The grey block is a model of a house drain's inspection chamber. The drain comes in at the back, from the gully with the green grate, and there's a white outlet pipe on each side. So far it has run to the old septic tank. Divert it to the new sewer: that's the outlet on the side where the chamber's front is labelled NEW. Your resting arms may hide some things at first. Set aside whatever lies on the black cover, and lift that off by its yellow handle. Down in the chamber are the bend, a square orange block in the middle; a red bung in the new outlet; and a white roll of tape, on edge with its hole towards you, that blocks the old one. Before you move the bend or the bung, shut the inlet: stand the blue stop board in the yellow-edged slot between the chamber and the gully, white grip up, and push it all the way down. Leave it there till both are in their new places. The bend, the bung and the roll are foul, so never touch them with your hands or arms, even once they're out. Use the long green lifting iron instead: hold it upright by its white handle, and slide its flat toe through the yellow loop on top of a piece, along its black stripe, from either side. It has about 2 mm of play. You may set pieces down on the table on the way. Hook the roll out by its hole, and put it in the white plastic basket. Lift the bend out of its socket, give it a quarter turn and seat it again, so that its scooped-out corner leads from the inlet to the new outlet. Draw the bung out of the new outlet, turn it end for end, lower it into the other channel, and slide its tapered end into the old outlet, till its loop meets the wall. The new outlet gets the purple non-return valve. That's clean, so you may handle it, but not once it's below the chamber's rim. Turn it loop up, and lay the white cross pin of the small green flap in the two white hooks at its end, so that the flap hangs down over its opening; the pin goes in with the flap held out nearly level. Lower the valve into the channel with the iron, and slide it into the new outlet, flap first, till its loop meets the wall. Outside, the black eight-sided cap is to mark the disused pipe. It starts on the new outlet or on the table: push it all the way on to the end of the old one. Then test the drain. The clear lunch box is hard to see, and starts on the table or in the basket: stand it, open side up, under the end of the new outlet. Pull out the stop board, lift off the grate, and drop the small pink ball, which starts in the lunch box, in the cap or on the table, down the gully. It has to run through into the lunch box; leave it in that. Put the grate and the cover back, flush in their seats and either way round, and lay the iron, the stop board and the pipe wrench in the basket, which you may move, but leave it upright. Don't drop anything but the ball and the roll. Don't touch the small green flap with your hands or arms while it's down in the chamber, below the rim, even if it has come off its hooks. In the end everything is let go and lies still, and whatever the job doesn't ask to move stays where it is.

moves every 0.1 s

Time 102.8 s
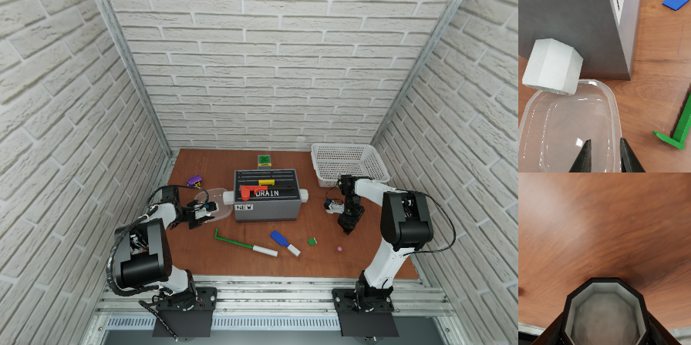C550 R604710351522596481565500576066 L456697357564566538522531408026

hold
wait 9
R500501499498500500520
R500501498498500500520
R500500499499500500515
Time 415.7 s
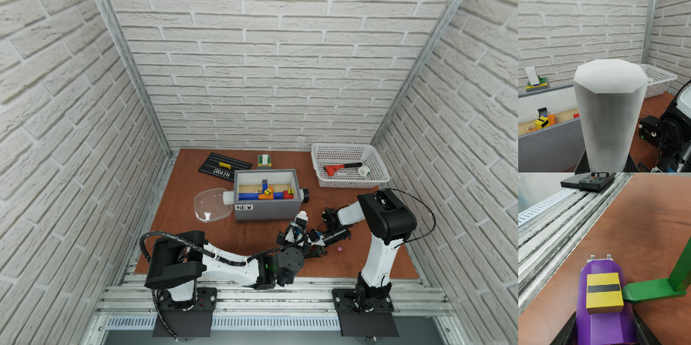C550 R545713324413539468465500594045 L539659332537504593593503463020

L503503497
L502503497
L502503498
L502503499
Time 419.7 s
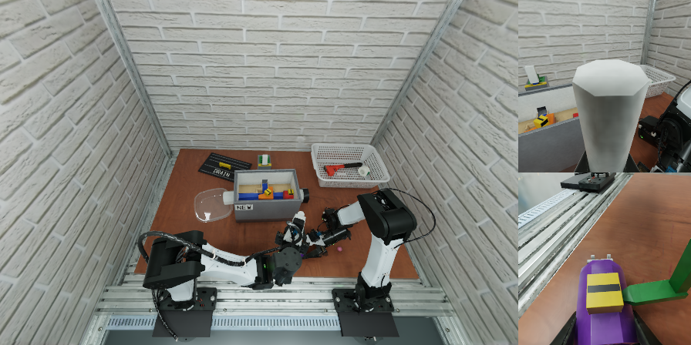C550 R545713324413539468466501594045 L538659332538504593593501462020

L493501506500497503490
L493501506500497503490
L494501505501497504490
L495501503501498504490
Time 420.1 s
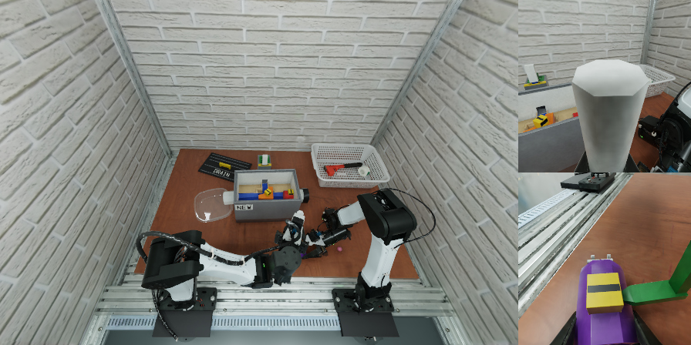C550 R545713324413539468466501594045 L538659332538504592592500462020

L497501501501498504490
L498501499501498503490
L499501498501499503490
L498501498501499503490
L498501498501499503490
L498501498501499503490
L498501498501499503490
L498501498501499503490
L499501498501499503490
L498501499501499503490
L499501499501499503490
hold
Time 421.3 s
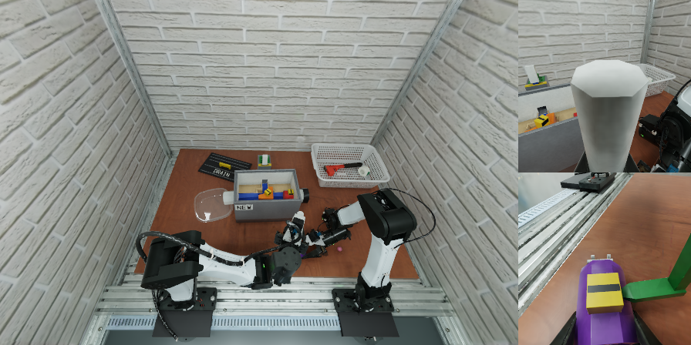C550 R545713324413539468466500594045 L538659332538505592592502462020

hold
hold
hold
hold
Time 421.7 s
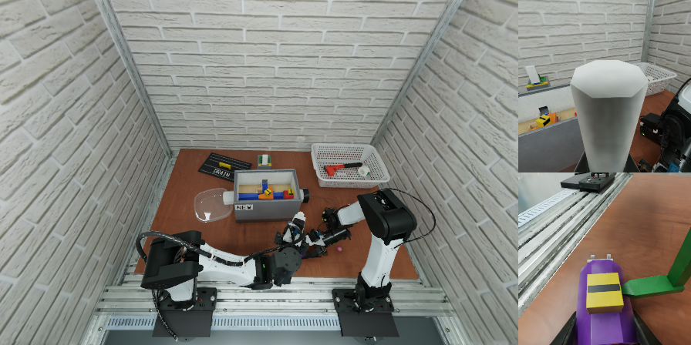C550 R545713324413539468466500594045 L538659332538505592592504462020

hold
L497497505
L495494509500500501490
L497489513498500500490
L501483516496500497490
L504483519494500495490
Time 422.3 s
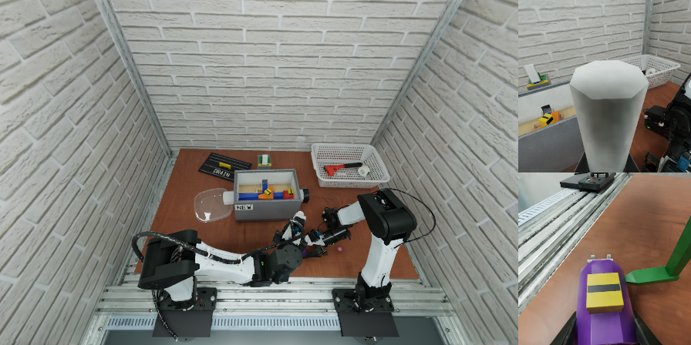C550 R545713324413539469466499594045 L537662333539510592591510460020

L506482520492500493490
L505481520492499491490
R501500498 L504480520492499491490
L502478518494498490490
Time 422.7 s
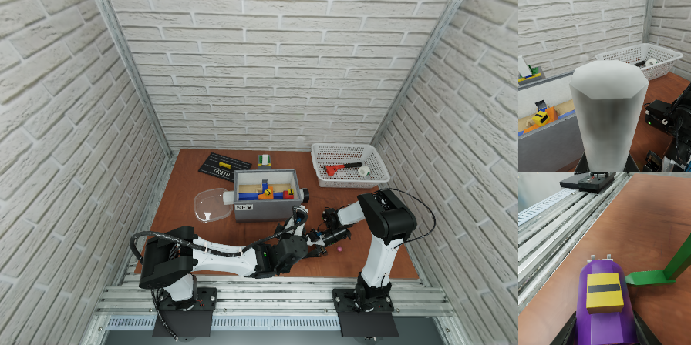C550 R545713324413539469466499594045 L539663338539520590591509459020

R501500498 L500477516495497488490
L500476512498497488490
L500473510500497487490
L501470508501497487490
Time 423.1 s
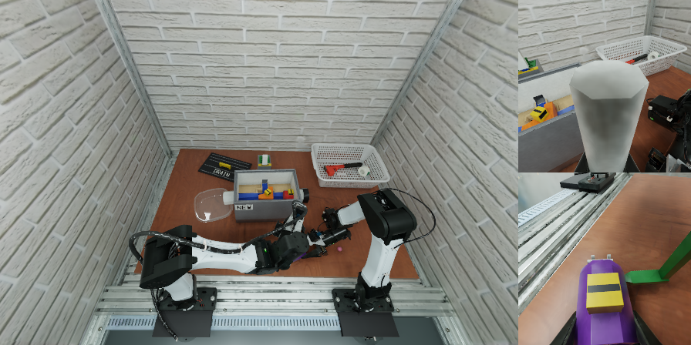C550 R545713324413539468466500594045 L538666339538525589591508459020

L502469508502497486490
L502468509502497486490
L502467509502497486490
L502469508502497487490
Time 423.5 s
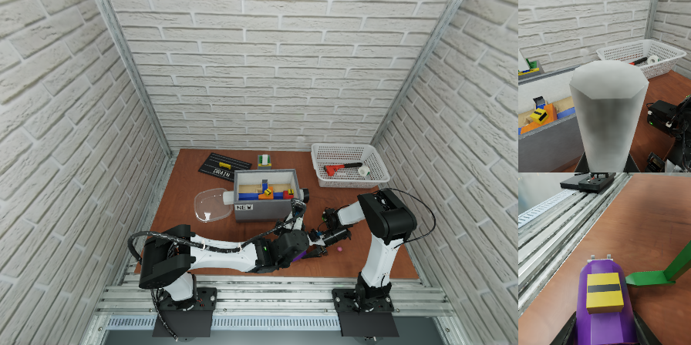C550 R545713324413538468466500594045 L538662340538523589591504460020

L501476505502498490490
L501488502502498494490
L500498501
L499502501
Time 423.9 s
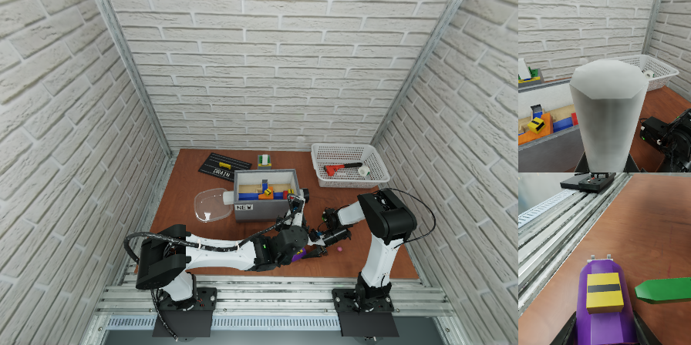C550 R545713324413538468466500594045 L539656341539518590592496461020

L499504501
L499505501
L499505501
L500506500
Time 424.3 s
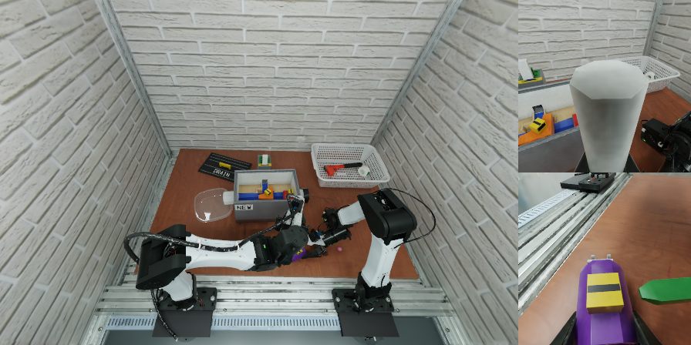C550 R545713324413538468466500594045 L539656341538517591592496462020

L500506500
L501506500
L501505500
L500504500
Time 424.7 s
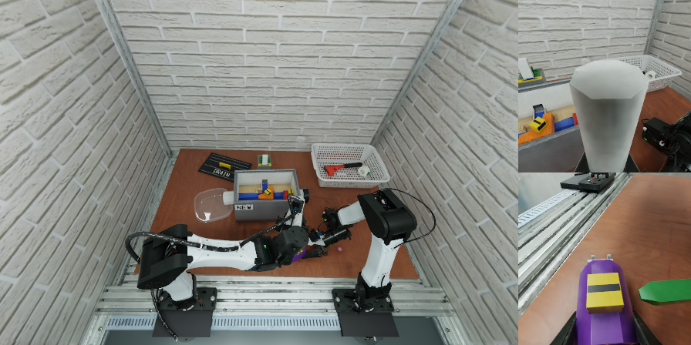C550 R545713324413538468466500594045 L539657341538518591592497462020

L500502499
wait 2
L498504496500498502490
L497506492500495503490
L497506495499495504490
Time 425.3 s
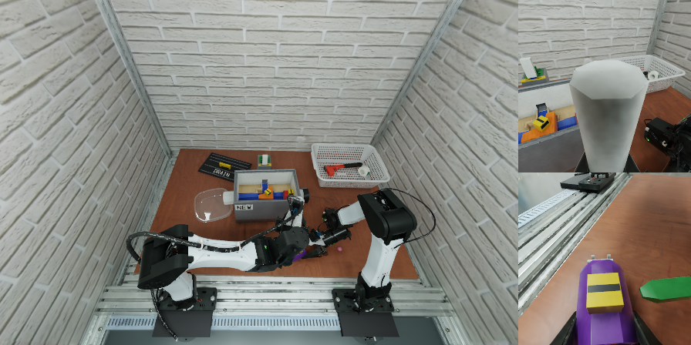C550 R545713324413538468466500594045 L538658341536518592593498464020

L498505496499497504490
L498501500499498502490
L499497500
L500496500
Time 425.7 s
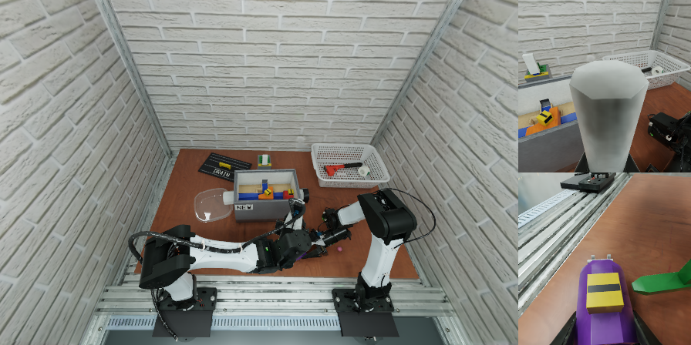C550 R545713324413538468466500594045 L538660340534519592594501466020

L500496500
L501496500
L501497500
L500498500
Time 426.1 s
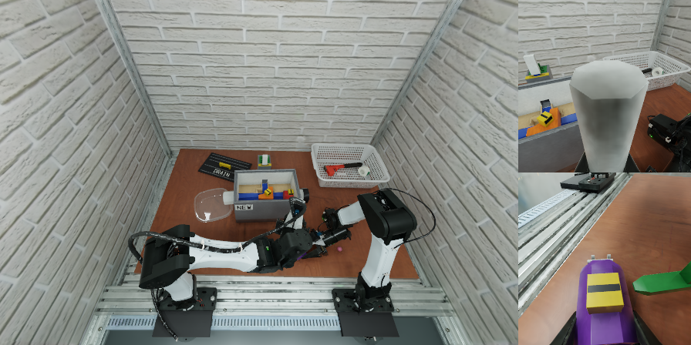C550 R545713324413538468466500594045 L538659340533519592594500466020

hold
L501500498
L502499496
L504499495500501500490
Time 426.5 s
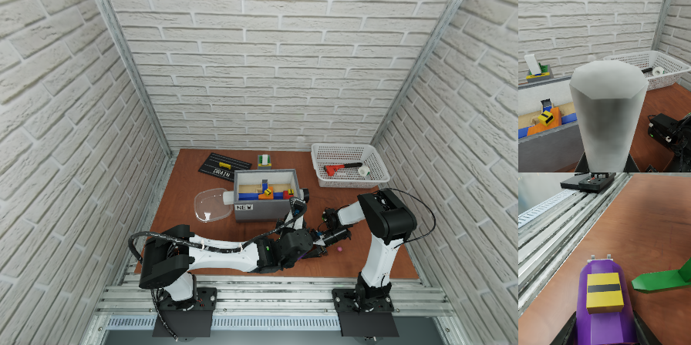C550 R545713324413538468466500594045 L538659340533520592594500466020

L504499494
L503501496
L502501498
L501501499
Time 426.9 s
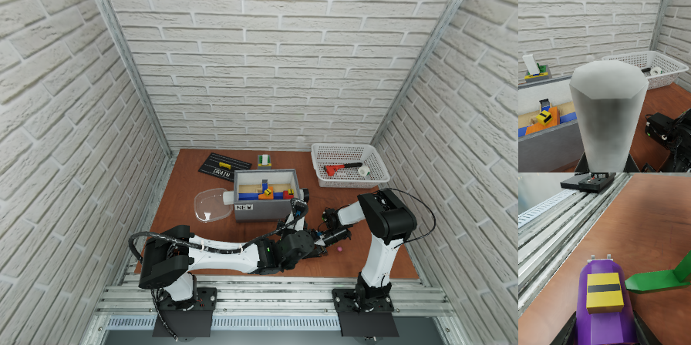C550 R545713324413539468466500594045 L538658339533520592594500466020

hold
L501501499
L501501499
L501501499
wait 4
L498499504
L496499507500499499490
L498500507
L501500505
L502500504
L502499504
L501498503
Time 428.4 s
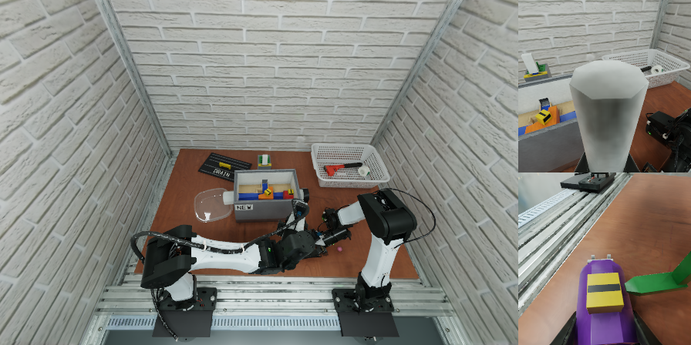C550 R545713324413539468466500594045 L539659339533520592594501466020

L500497503
L500497503
L500497503
L500497503
L501498502
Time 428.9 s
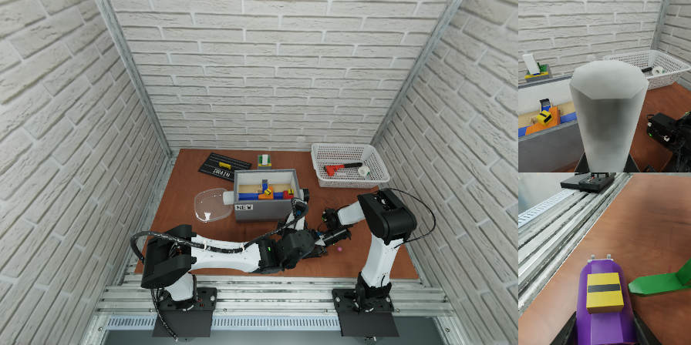C550 R545713324413539468466500594045 L539659340533520592594501467020

L503498498
L505499494500503499490
L505500494
L503501496
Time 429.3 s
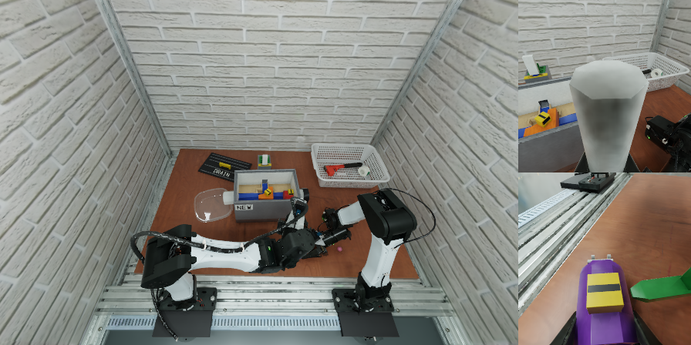C550 R545713324413539468466500594045 L539658340533519592594499466020

L503502496
L502502496
L502502496
L502502496
L502502497
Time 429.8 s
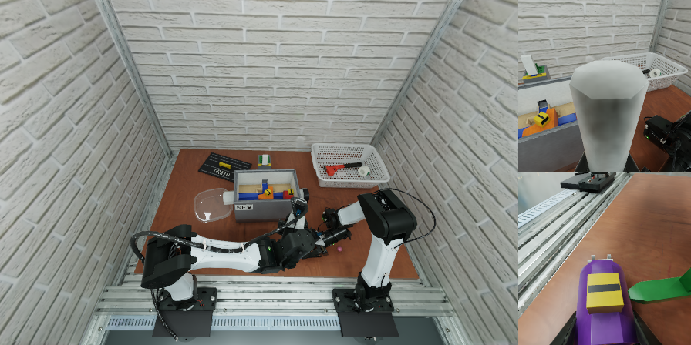C550 R545713324413539468466500594045 L539658340534519592594499466020

L501502497
L500502499
L499502499
hold
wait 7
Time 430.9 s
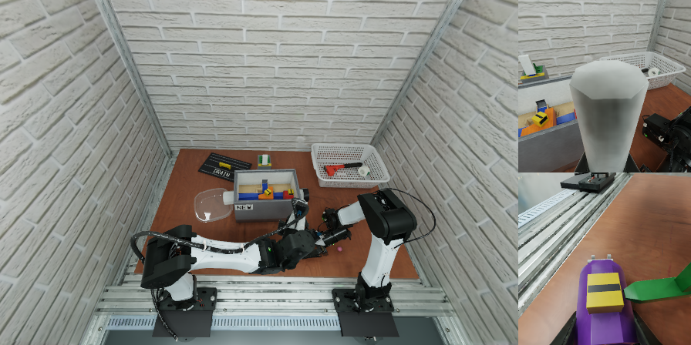C550 R545713324413539468466500594045 L540658339535519592594499465020

hold
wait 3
L497499497
L495500493500501500490
L497499491500502500490
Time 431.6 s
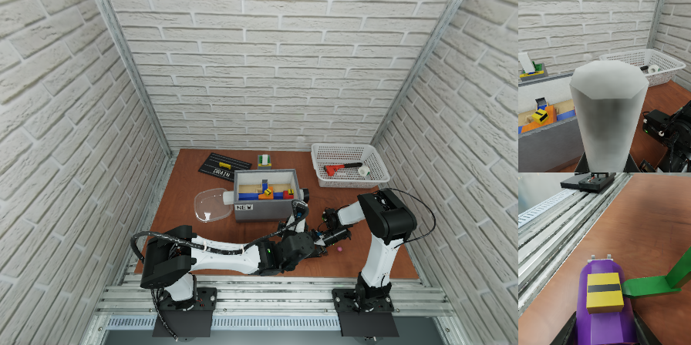C550 R545713324413539468466500594045 L539660338535520591593501464020

L499496490500502499490
L504494490500503499490
L508495488500504499490
L510494486499505498490
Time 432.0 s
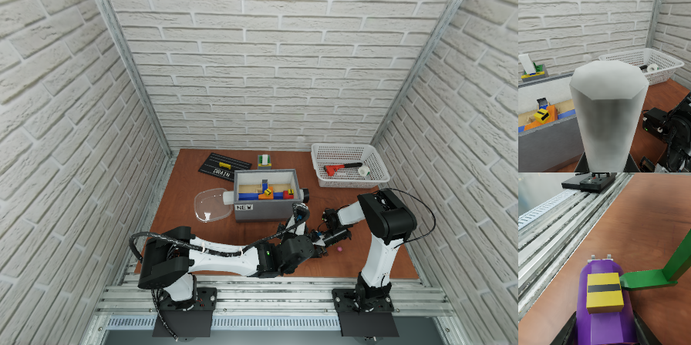C550 R545713323414539468465502594045 L539660336536519591593503463020

R499500502 L512493484499505497490
R499500503 L515495483499506497490
R499500503 L518496482498507497490
R499500504 L519497482498508496490
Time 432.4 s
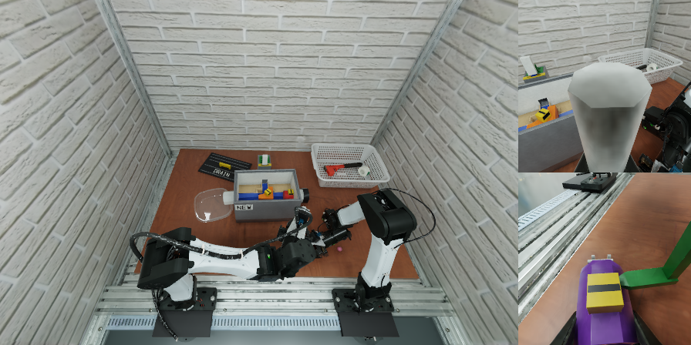C550 R545713323414539467465502594045 L539659334536518592593505463020

R499500504 L519497481497508496490
R499500504 L519497483497508495490
R499500503 L518498485496508495490
R499500503 L518498487496508495490
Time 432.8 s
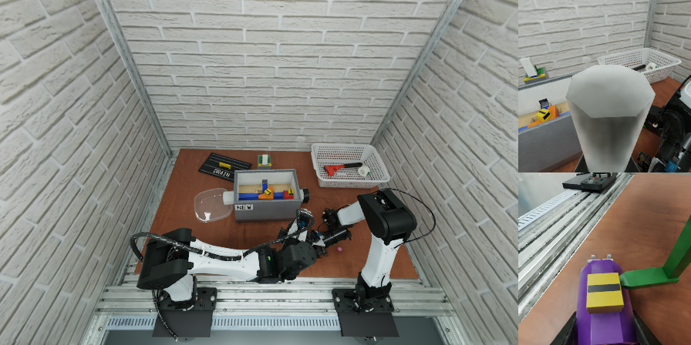C550 R545713323414539467465502594045 L540659333536518592592506463020

R499500503 L518498487496507494490
R499500503 L518498487496507494490
R499500503 L518498488496507494490
R499500503 L517498489496507494490
R499500503 L516498490496507493490
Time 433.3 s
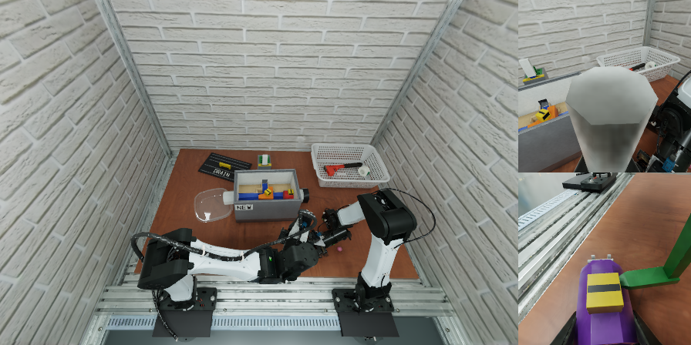C550 R545713323414539467465502594045 L541659332536519591592508462020

R499500503 L514498491496506493490
R500499503 L513498492496506492490
R500499503 L512498494496505492490
R499500503 L511497494496505492490
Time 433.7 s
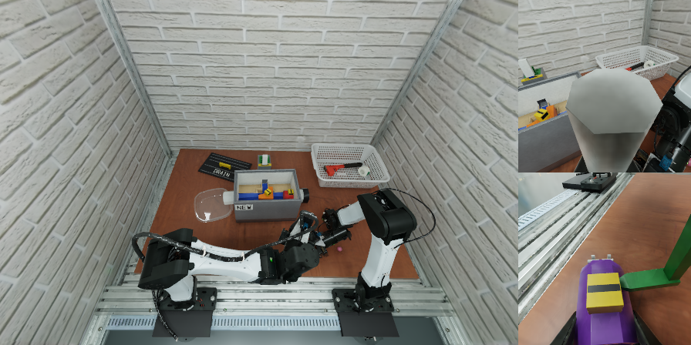C550 R545713323414539467465502594045 L541659331537519591592509461020

R499500503 L511497494496505492490
R499500503 L511497494496505492490
R499500503 L511497494496505492490
R499499503 L511497494496505492490
R499499503 L511497494496505492490
R500500503 L511497494496505492490
R499500503 L511497494496505492490
R499500503 L511497494496505492490
R499500503 L511497494496505492490
R499500503 L511497494496505492490
R499499503 L511497494496505492490
R499499503 L511497494496505492490
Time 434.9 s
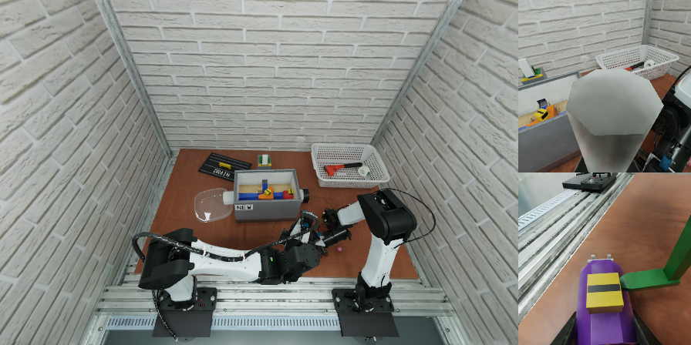C550 R545713323414539467465502594045 L541659331536519591592509461020

R499499503 L511497494496505492490
R499500503 L511497494496505492490
R499500503 L511497494497505492490
R499500503 L511497494497505491490
R499499503 L511497494497505491490
R500499503 L511497494497505491490
R499499503 L511497494497505491490
R499500503 L511497494497505491490
R499500503 L511497494497505491490
R499500503 L511497494497505492490
R499500503 L511497494497505491490
R499499503 L506491499497504490490
R499499503 L502485504497503488490
R499499503 L503487507497502488490
R499500503 L503489510497501489490
R499500503 L504489510497500489490
R499500503 L505489509498500490490
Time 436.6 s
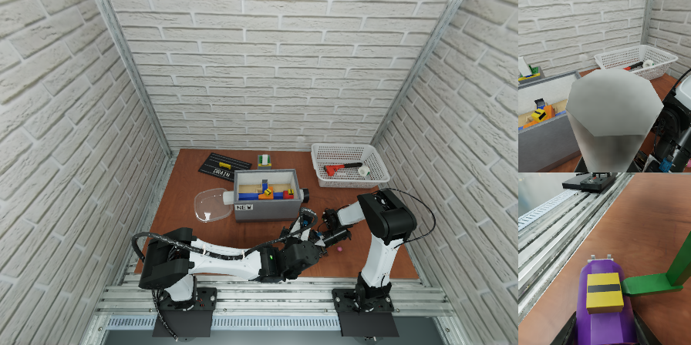C550 R545713323414539467465502594045 L542659332537520590592507461020

R500499502 L504489508498500491490
R500499502 L504489507499499491490
R500499502 L503489506499499491490
R500500502 L503489506499499491490
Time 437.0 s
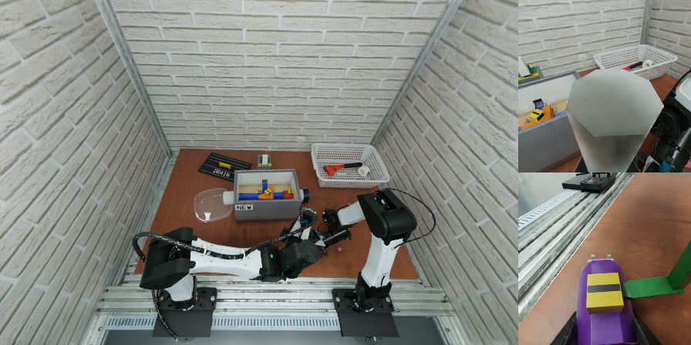C550 R545713323414539467465502594045 L542659333538521590592507460020

R500500503 L502489506499499491490
R500500503 L502489506499499491490
R500500502 L502489505499499492490
R500500502 L503489503500500493490
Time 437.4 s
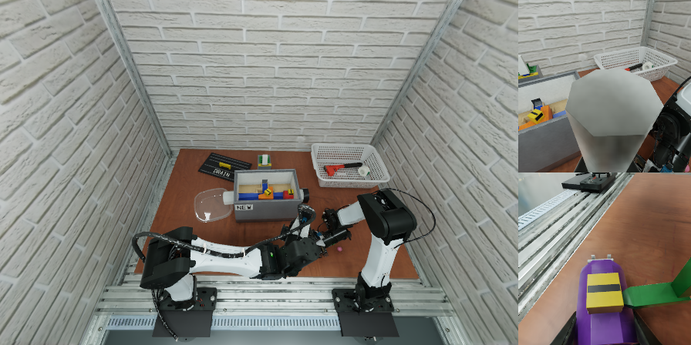C550 R545713324413539468466501594045 L542658334538520590592502461020

R500500502 L504491498500501494490
L503495495501501497490
R499499498 L503496495501501497490
L503496495501501497490
L503496495501501497490
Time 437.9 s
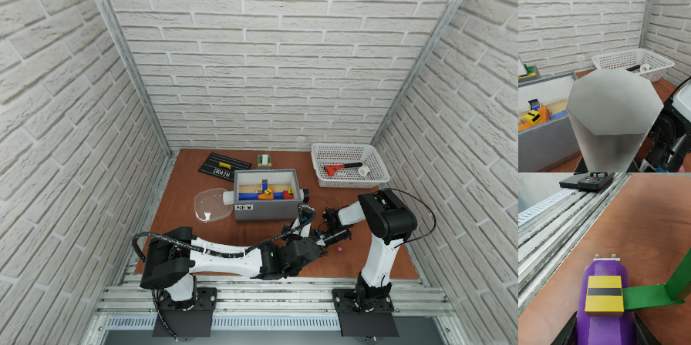C550 R545713324413539469466500594044 L543658334539520590592502460020

L503496495501501497490
L503496496501501497490
L502496497500500497490
L501496499500500496490
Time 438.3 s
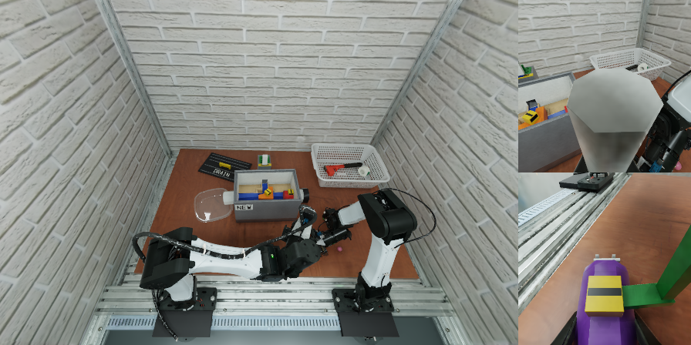C550 R545713325413539469466499594045 L544658332541520589591501458020

L500496500500499497490
R500500496 L497497505501498498490
R500500496 L496497506501497499490
R500500496 L496497506501497499490
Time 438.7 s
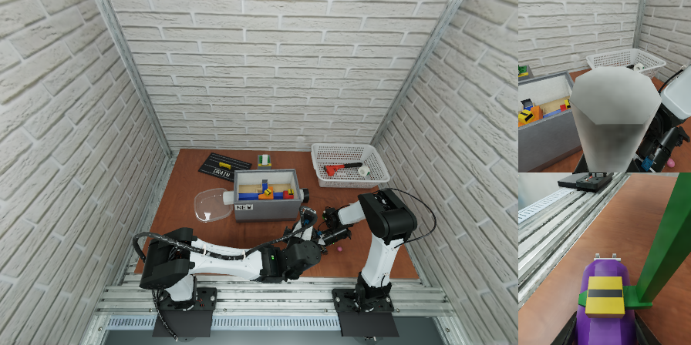C550 R545713325413539470466498594045 L545658331542520588590500457020

R500500496 L496497505501497499490
R500500496 L496497505
R500500496 L496497504
R500500496 L496497504
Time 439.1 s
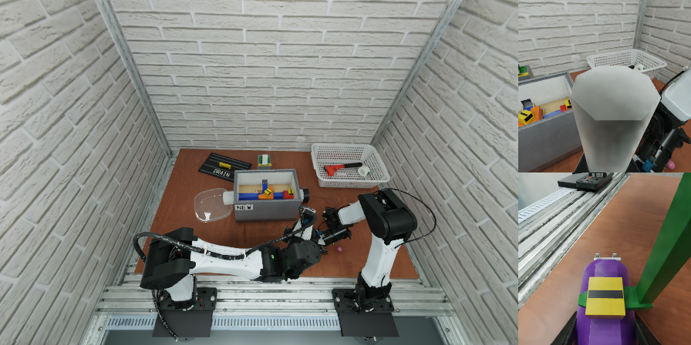C550 R545713325413539470466498594044 L545658332542520589591499458020

R500500496 L496497503
R500500496 L497497503
R501500496 L497498502
R501500496 L497498502
R501501496 L498498502
R501501497 L498498501
R501501498 L498499501
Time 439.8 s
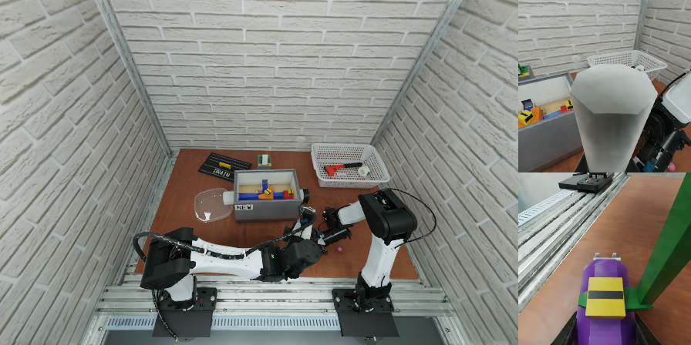C550 R545713325413538469466499594044 L545657332541519589591499458020

R501501498 L498499501
R501501498 L498499501
R500502498
R500502499
R501502499
R501502499
R501502499
R501502499
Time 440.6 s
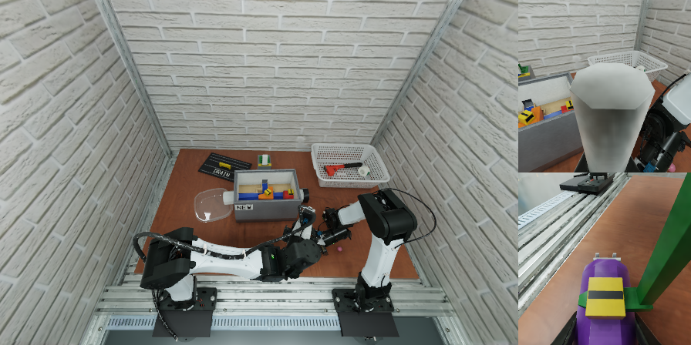C550 R545712324413538469466500594044 L544657332541519589591498458020

hold
R501502500
hold
L497500505
L495500509500497501490
L494500510500497501490
L493500512500497501490
R501502500 L493500513501496501490
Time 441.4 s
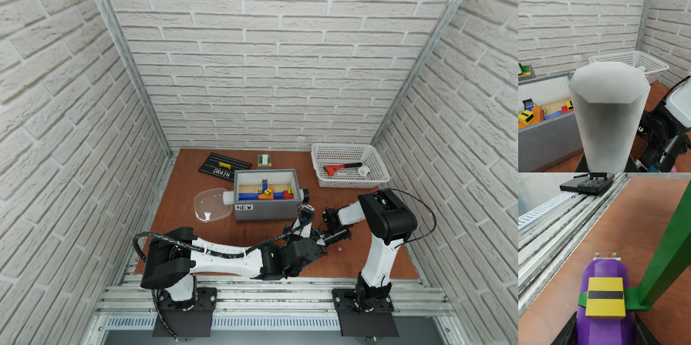C550 R545712324413537469466500594044 L544657333541519589591498459020

R501502500 L492500514501496502490
L491499515501495502490
R501502500 L490499517501494502490
L488499518502493502490
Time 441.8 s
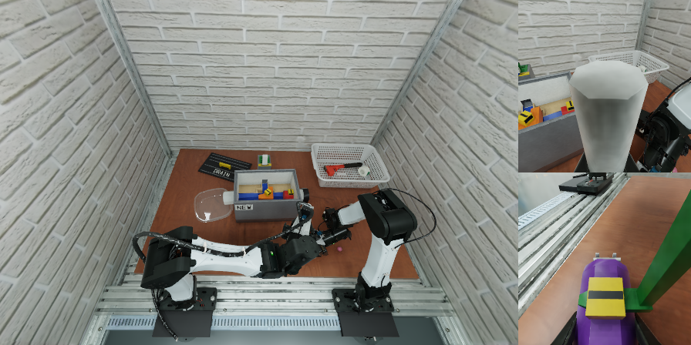C550 R545712324413538469467501594044 L544658334541520589591497459020

L487499520502492502490
L486499521502492502490
L485498522502491502490
L484498519502491503490
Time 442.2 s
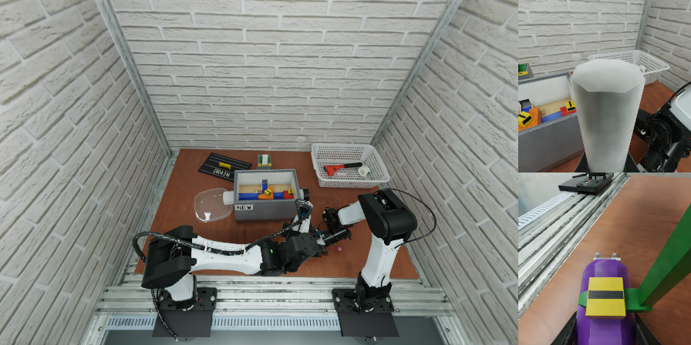C550 R545712324413538469467501594044 L544658336542521589591496458020

L482498517503491503490
L482498516503491503490
L482498516503491503490
L482498516503491503490
L482498516503491503490
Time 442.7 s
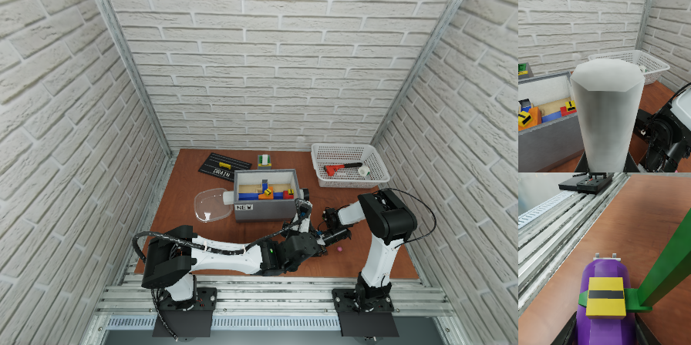C550 R545713325413538469467501594044 L544658336542521589591495458020

L483498516503491503490
L483497515503491504490
R501501498 L484498513503492504490
R501501496 L485498511503492504490
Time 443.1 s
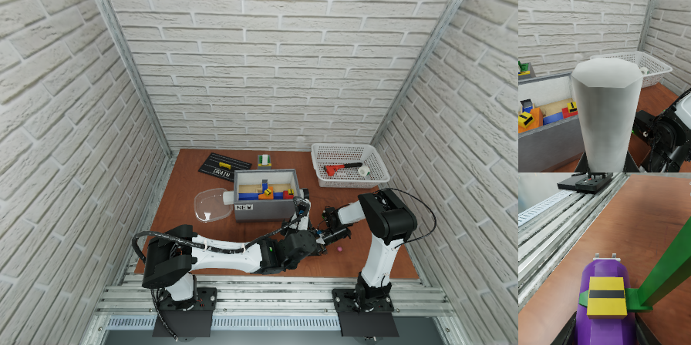C550 R545712326413538469467500594045 L543658338541520589591494460020

R501501495 L488498506503494504490
R501501495 L491498502503495505490
R501502495 L491498502503495505490
R501502495 L491498502503495505490
R501502495 L491498502503495505490
R501502495 L491498502503495505490
R501502495 L491498502503495505490
R501502495 L491498502503495504490
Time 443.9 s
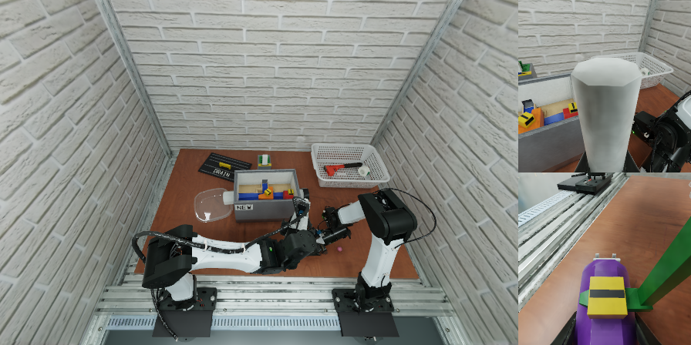C550 R545712326413538470467499594045 L543658338540520590592494461020

R501502495 L492499502502495504490
R502502495 L492500503502496504490
R502503495 L493500503502496504490
R502503495 L493500503502497504490
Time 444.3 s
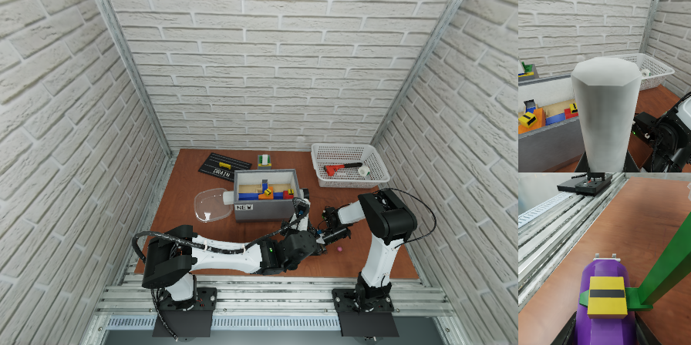C550 R545712326412537470467499594045 L543657338539519590592494461020

R502503495 L493500503502497504490
R502503495 L493501503501497504490
R502503494 L493501503501497504490
R502503494 L493501503501497504490
R502503494 L493501503501497504490
R502503494 L493501503501497504490
R502503494 L493501503501497504490
R502503494 L493501503501497504490
R502503494 L493501503501497504490
R502503494 L493501503501497504490
R502503494 L493501503501497504490
R502503494 L493501503501497504490
R502503494 L493501503501497504490
R502503494 L493501503501497504490
R502503494 L493501503501497504490
R502503494 L493501503501497504490
R502503494 L493501503501497504490
R502503494 L493501503501497504490
R502503494 L493501503501497504490
R502503494 L493501503501497504490
R502503494 L493501503501497504490
R502503494 L493501508501496504490
R502503494 L493502512501494504490
R502503494 L492498515501494503490
R502503494 L492495518501493502490
R502503494 L491494520502492502490
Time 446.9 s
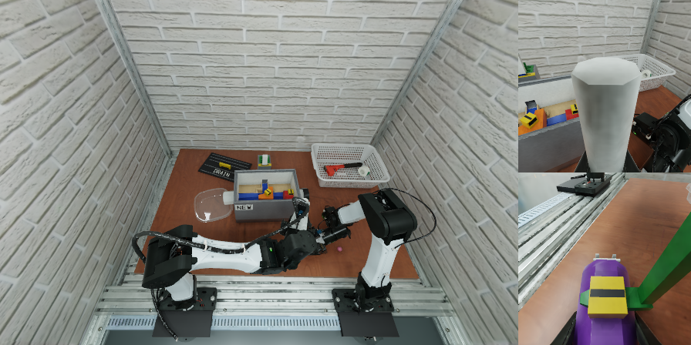C550 R544712326412537470467498594045 L542657338538519590592494462020

R502503493 L490494521502492502490
R503504492 L489494522502492502490
R503505491 L489494522502492502490
R504506491498499497500 L489493522501492502490
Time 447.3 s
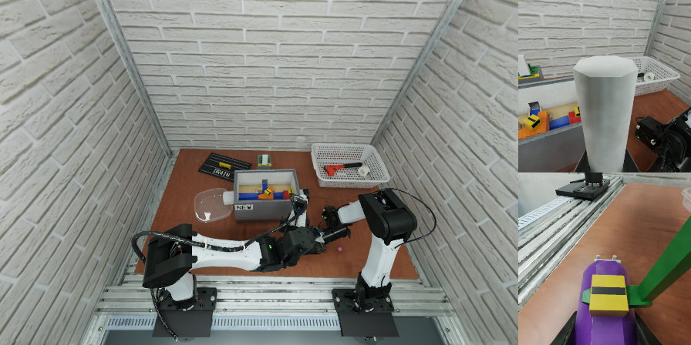C550 R544711327411535471468497595045 L541656341536518591593493464020

R504507490498498496500 L489493522501492503490
R505508490499498496500 L488496521501492504490
R505509489498498495500 L487499521501492505490
R506510488498498495500 L486504518501493506490
